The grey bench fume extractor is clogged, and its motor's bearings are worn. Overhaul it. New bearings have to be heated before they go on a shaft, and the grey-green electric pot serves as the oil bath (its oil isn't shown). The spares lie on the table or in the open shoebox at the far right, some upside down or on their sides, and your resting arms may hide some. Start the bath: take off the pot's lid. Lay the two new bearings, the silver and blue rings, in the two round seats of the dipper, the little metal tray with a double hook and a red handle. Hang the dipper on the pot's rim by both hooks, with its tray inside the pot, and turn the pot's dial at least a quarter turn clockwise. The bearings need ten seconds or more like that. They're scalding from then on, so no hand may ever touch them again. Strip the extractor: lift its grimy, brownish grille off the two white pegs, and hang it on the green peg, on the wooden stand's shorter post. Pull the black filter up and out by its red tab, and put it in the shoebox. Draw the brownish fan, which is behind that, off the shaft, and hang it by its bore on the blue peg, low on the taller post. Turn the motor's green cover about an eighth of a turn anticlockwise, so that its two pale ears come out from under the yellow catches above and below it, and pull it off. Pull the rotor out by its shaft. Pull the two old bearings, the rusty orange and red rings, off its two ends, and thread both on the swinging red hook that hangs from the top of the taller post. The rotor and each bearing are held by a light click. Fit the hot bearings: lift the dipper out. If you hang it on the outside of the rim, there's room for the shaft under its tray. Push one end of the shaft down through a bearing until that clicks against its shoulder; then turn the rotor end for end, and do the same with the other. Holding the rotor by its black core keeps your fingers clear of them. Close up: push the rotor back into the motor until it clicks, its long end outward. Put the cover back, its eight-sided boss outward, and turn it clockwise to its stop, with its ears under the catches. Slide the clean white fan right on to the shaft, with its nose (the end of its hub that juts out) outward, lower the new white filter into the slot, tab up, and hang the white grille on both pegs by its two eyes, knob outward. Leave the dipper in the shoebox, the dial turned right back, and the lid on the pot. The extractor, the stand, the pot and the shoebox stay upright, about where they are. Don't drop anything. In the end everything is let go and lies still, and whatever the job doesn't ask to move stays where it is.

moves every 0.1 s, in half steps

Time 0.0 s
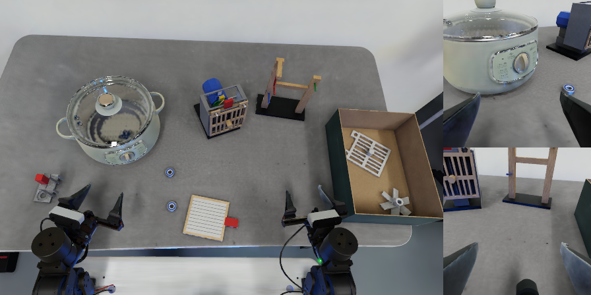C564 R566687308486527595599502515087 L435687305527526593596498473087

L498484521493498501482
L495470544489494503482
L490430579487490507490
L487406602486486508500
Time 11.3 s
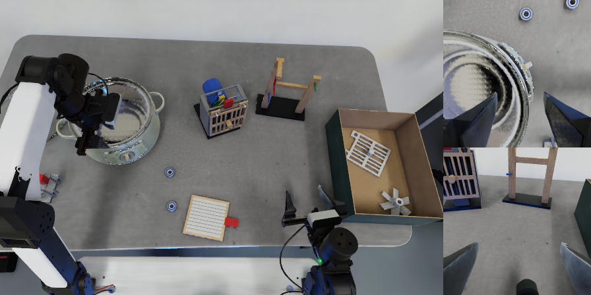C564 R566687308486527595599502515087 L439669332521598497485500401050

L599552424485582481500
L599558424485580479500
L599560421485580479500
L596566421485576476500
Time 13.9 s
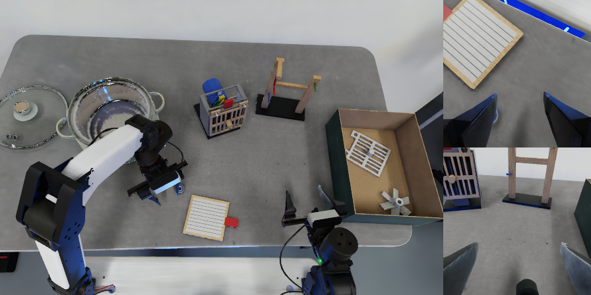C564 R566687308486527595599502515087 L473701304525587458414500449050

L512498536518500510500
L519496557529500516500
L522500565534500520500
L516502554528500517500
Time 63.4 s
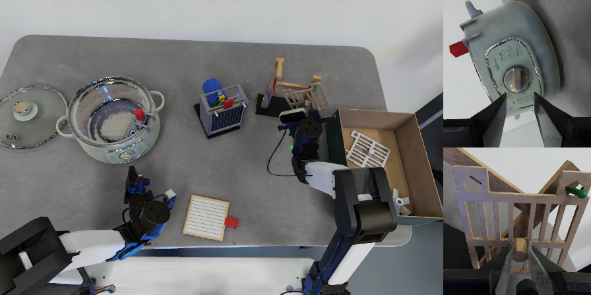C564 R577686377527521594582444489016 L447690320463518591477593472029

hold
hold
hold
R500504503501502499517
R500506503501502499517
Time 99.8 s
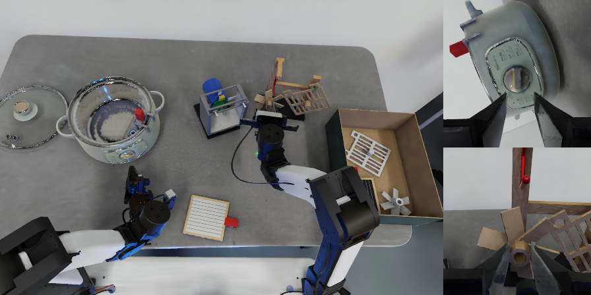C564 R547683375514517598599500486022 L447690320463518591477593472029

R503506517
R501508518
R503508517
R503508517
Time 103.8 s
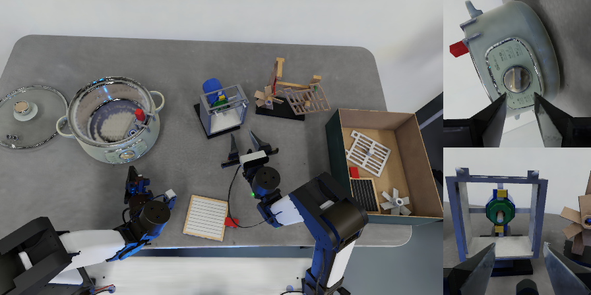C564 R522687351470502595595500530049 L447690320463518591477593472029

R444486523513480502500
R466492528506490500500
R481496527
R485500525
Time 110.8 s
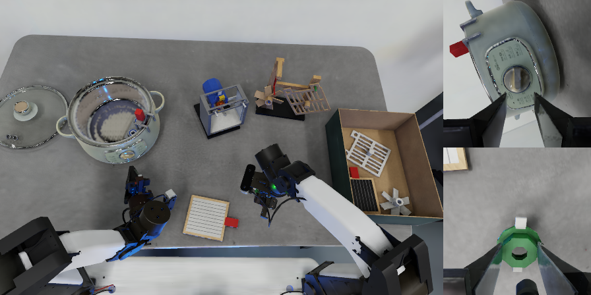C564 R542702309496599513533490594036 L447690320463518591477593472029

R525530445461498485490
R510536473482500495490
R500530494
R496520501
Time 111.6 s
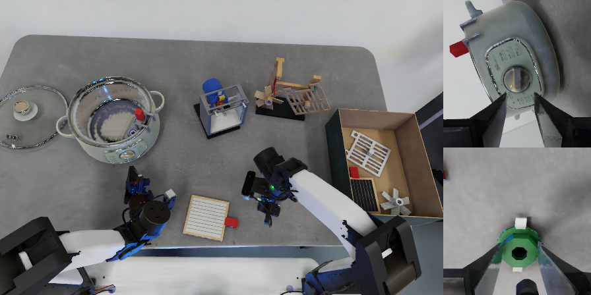C564 R545709304501600499533500595042 L447690320463518591477593472029

R493502504503500503513
R496498501
hold
hold
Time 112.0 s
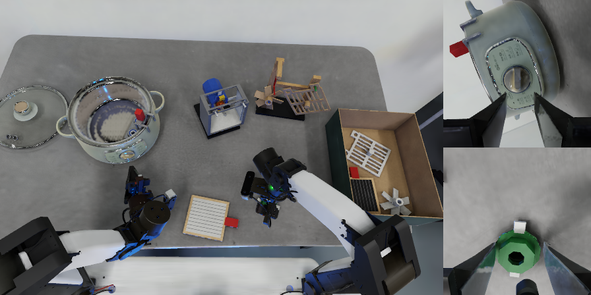C564 R545709304501600500532500595049 L447690320463518591477593472029

hold
hold
hold
hold
hold
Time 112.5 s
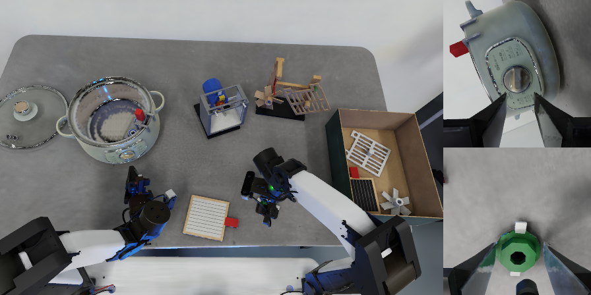C564 R545709304500600500532500595049 L447690320463518591477593472029

R500478500 L497490500496496482514
R500456500 L494480497492492466514
R501452499 L489474494487486443508
R503462494 L485476493481484432500
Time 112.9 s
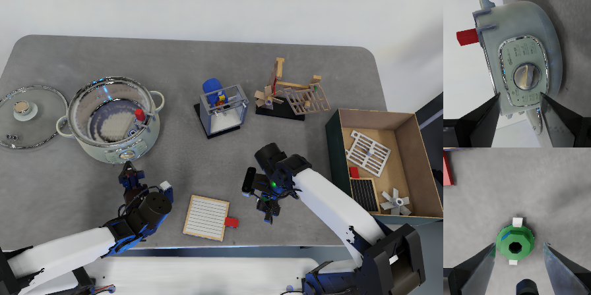C564 R544702305499600501532499595049 L446684321465531588503595468042

R503480494 L486472497480482425500
R503492497 L489472503480482422500
L496472513480482422500
L501468524480482419500
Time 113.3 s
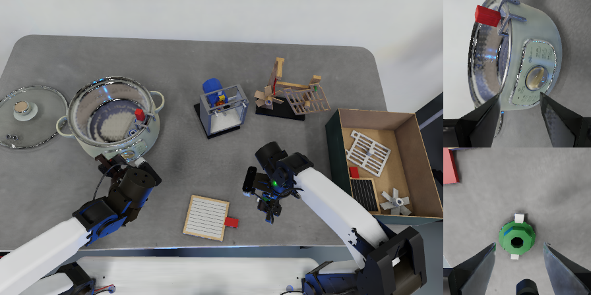C564 R544701304500600501532499595049 L444677323476555580551577462042

L508466537480484419500
L513462545483484419500
L519462557483484419500
L522460565483484419500
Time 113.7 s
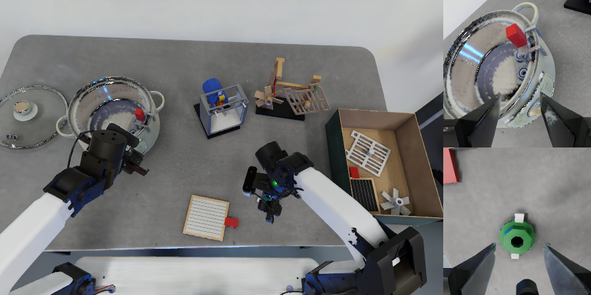C564 R545700304500600500532500595049 L446669333499569572585538464042

L522464565483486425500
L523466561484488432500
L520486547489494455500
L519504537493496473500
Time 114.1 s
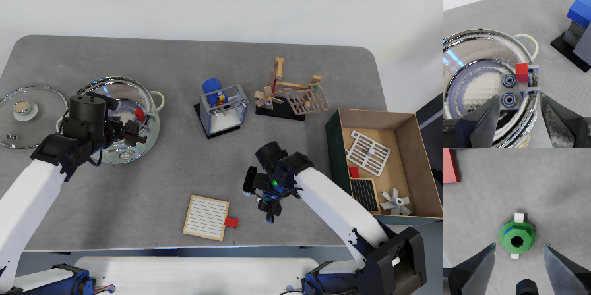C564 R545700304500600500532500595049 L449665344519572567595503470042

L515516530497500489500
L511516528
L505506517
L503500509
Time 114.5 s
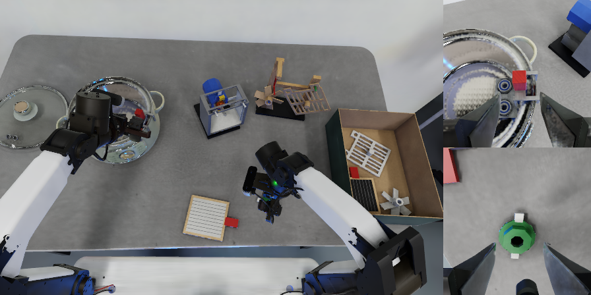C564 R545700304500600500532500595049 L451668348521572566595499470042

L501496504
L501498504
hold
hold
hold
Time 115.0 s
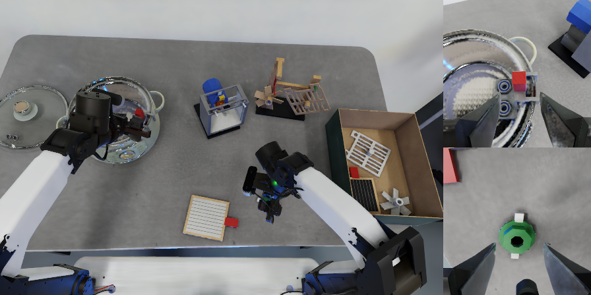C564 R545700304500600500532500595049 L451668348522572566595499470042

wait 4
L501504507499500496500
L501508516499502493500
L504516521
L508520523
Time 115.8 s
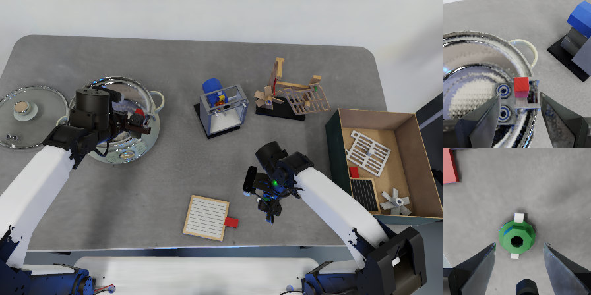C564 R545700304500600500532500595049 L451670351524571566595496469042

L511522523
L511524523
L510518519
L508514514
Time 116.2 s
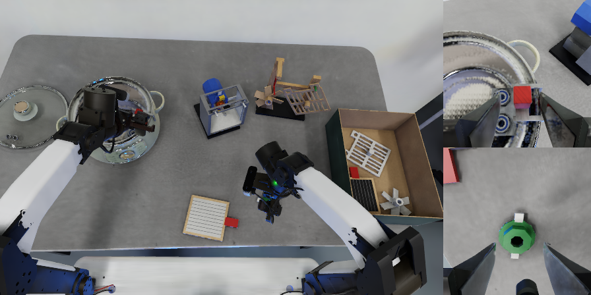C564 R545700304500600500532500595049 L453674355525571566595496469042

L506508509
L504504507
L503502503
hold
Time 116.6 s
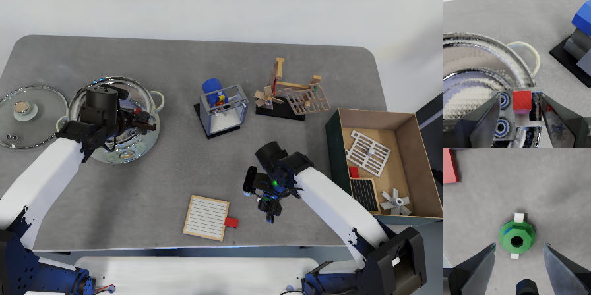C564 R545700304500600500532500595049 L453674356525571566595496469042

L501502499499500501460
L501502499499500501460
L501502499499500501471
L499504499499498501483
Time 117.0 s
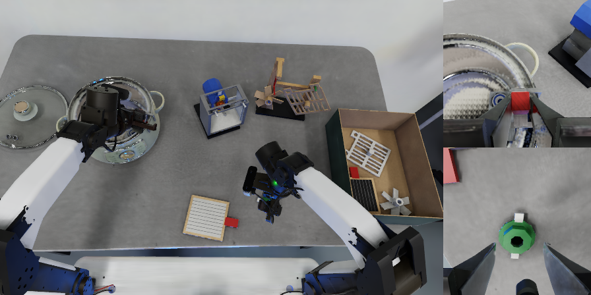C564 R545700304500600500532500595049 L453674356525571566595496468018

L499502499499500501483
L499502499500500500483
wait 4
L499488499
L499474499
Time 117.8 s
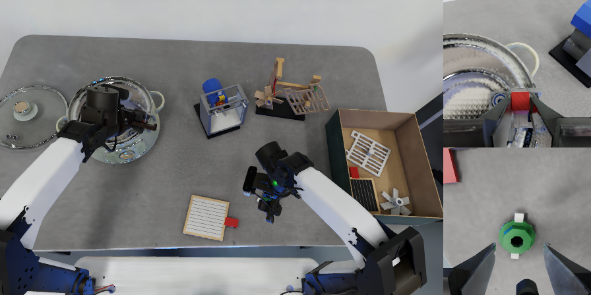C564 R545700304500600500532500595049 L453674356525571565595496469018

L499460499
L499444501
L491434506
L484430507
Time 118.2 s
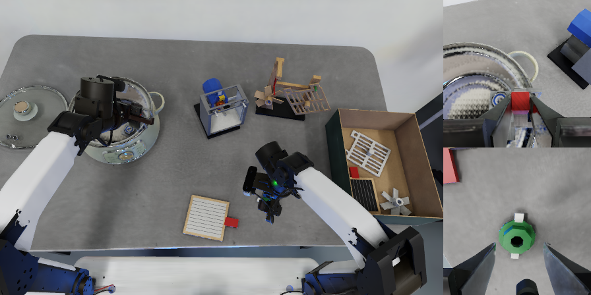C564 R545700304500600500532500595049 L452666356524572565595495470018

L486420505
L494408503
L507410479503510500490
L515420455501518501490
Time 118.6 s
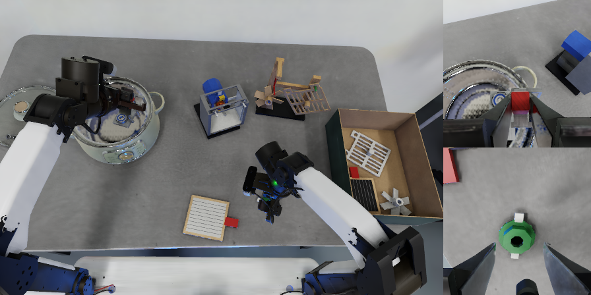C564 R545700304500600500532500595049 L451651355525572565595496468018

L532430419500530503490
L548430398504540501490
L565462389504550501490
L575494394506554500490
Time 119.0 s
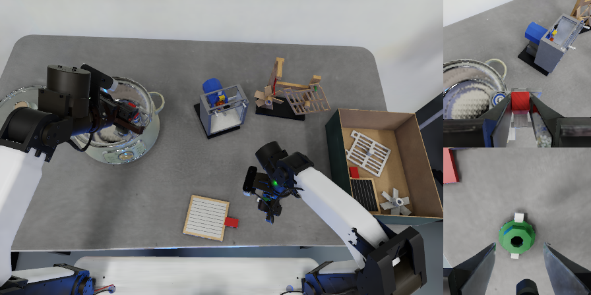C564 R545700304500600500532500595049 L459642336539572557584497446018

L581546416504550501490
L582574441506546500490
L575588469508538500490
L571590484511534497490
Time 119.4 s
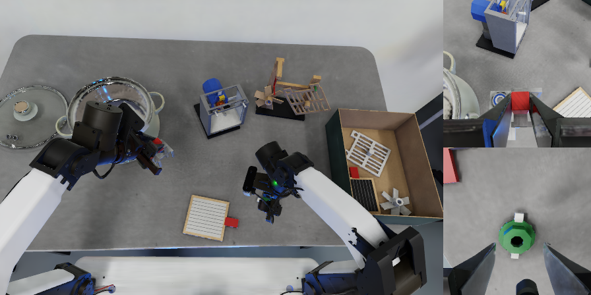C564 R545700304500600500532500595049 L472660325551574544567497426018

L568592493513532496490
L568594498511530495490
L561584502510526496490
L552570505510522496490
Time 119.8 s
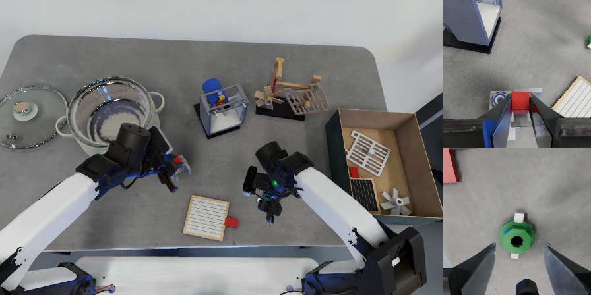C564 R545700304500600500532500595049 L482681323557574536555498416018

L534546506510514493490
L520532506509508494490
L513514507509504494490
L511504506507504496490
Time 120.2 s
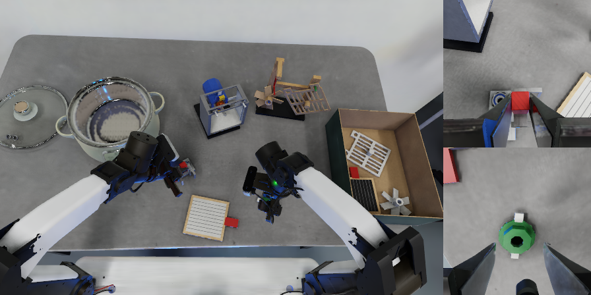C564 R545700304500600500532500595049 L485689323559572536552500415018

L508498503504504496490
L507496502
L506496500503502497523
L506496500501502499523
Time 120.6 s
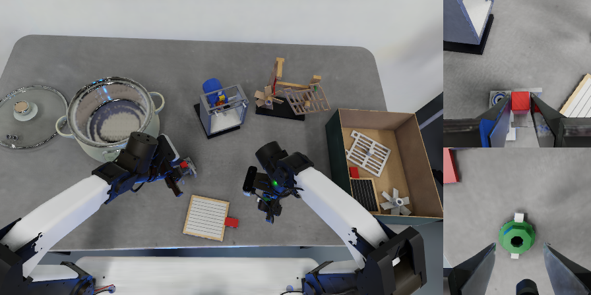C564 R545700304500600500532500595049 L485689324560572536552500414029

L506496500501502499518
L504496499
L504496499
L503496500
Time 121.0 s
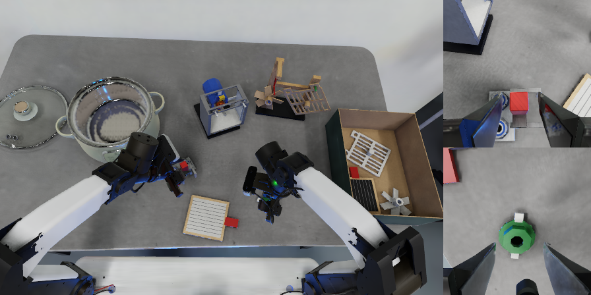C564 R545700304500600500532500595049 L485689323560572536551500414039

L503496500
L501496501
hold
hold
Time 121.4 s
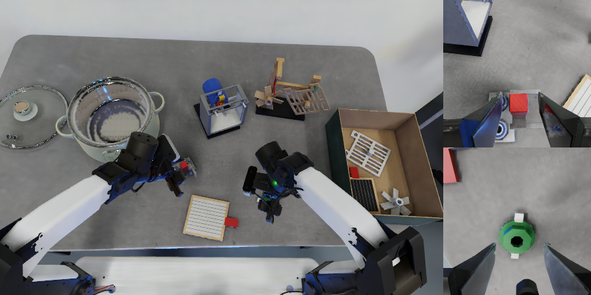C564 R545700304500600500532500595049 L486689324560571536551500414039

hold
hold
R490496515508504511481 L485480490
R481492529518510522481 L468462481
R464484552533518537488 L462462478
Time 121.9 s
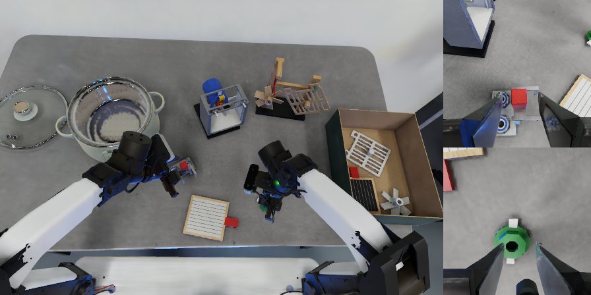C564 R543700307493599507536496593031 L482683322561570537551501414039

R456480567543526547500 L468476478
R449476577549528553500 L480492486
R448472581550528555500 L490500493
R446468583551528556500 L497504497
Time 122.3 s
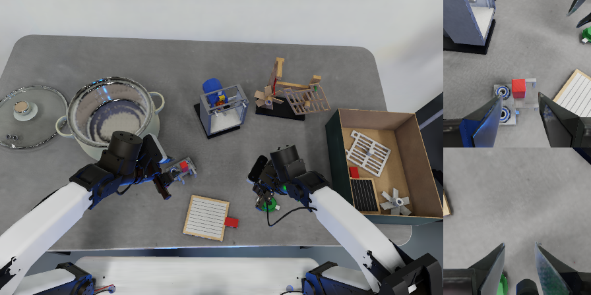C564 R536697319469587538555484582030 L480681320561571537551501414039

R448464584553528557500
R449460585554528556500
R452456585554528556500
R453456584554530556500
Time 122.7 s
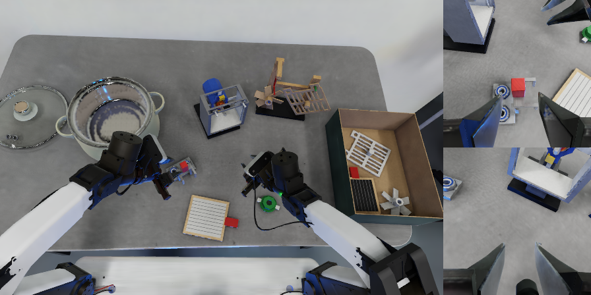C564 R528695333455559567573482566030 L479681320561571536551501414039

R458454583556530558500
R459448581556530558500
R462444579556530558500
R469446566550528552500
